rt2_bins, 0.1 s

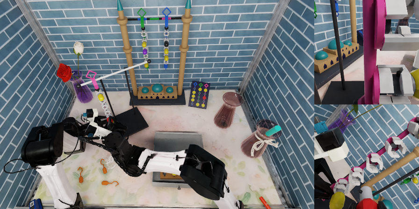R 329 186 255, 91 42 -6, 32 -59 74, 22. L 415 228 143, 48 -88 0, -88 -48 1, 20. Camera -89 -39 847, 65 3 -76, 1 -100 -3

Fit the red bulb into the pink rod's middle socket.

0 130 129 129 129 127 128 223 128 128 128 128 128 128 232
